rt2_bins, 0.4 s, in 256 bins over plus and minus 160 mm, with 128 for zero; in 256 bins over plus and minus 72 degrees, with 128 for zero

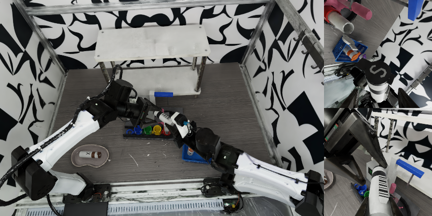R 203 -68 261, 73 65 -18, 67 -73 9, 29. L 238 -14 265, 11 -81 -57, 54 -43 72, 55. Camera -144 -34 933, 53 -1 -85, -5 -100 -2

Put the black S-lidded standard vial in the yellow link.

0 128 128 128 128 128 128 208 126 119 119 129 129 127 106
